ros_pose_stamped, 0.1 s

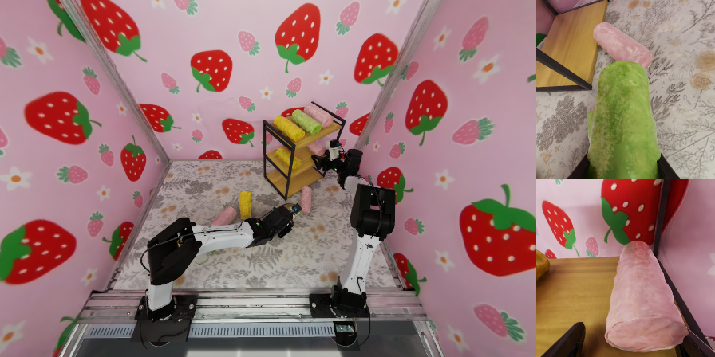R 604 -318 191, 83 53 -17, 53 -85 -2, 74. L 307 -132 92, 62 -43 -65, -74 -60 -31, 43. Camera -52 -56 799, 64 0 -77, -1 -100 0
right_pose: {position: {x: 0.6044, y: -0.3182, z: 0.1915}, orientation: {x: -0.735, y: -0.205, z: -0.618, w: 0.187}}
right_gripper: {position: 0.0740}
left_pose: {position: {x: 0.3071, y: -0.1317, z: 0.0917}, orientation: {x: 0.792, y: -0.445, z: 0.416, w: 0.039}}
left_gripper: {position: 0.0425}

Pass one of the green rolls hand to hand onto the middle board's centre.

right_pose: {position: {x: 0.5505, y: -0.3422, z: 0.2072}, orientation: {x: -0.741, y: -0.208, z: -0.613, w: 0.180}}
right_gripper: {position: 0.0919}
left_pose: {position: {x: 0.3026, y: -0.1240, z: 0.1278}, orientation: {x: 0.711, y: -0.580, z: 0.375, w: 0.136}}
left_gripper: {position: 0.0158}
